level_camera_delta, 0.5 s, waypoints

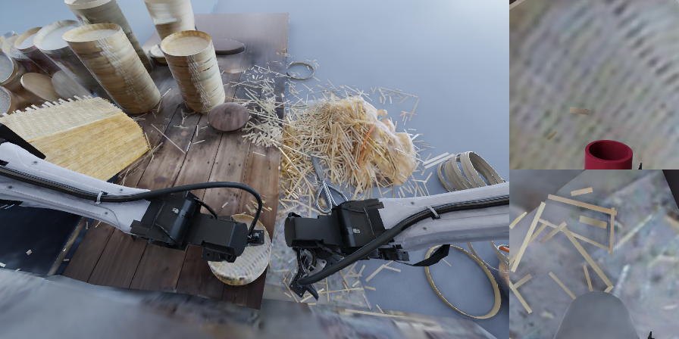R 130 531 9, -14 95 -26, -78 6 63, 53. L -83 508 52, 26 96 -4, -2 -4 -100, 50. Camera 564, -3 87 49, 100 3 0

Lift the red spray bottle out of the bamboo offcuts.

R484457512500498507495 L512452506499500492496
